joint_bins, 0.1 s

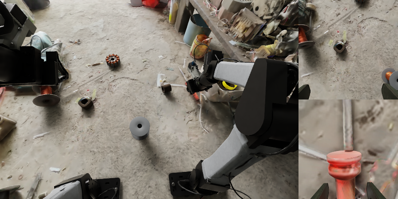R joints -14 111 69 -28 -5 -27, 411 -277 20, 35 0 -94, 22 -97 9, 51. L joints 13 76 97 -83 6 11, 272 232 310, 48 -1 -88, 0 -100 1, 92. Camera 58 -2 550, 49 -6 -87, -7 -100 3

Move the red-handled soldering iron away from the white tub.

128 128 128 128 128 128 138 128 128 128 128 128 128 255
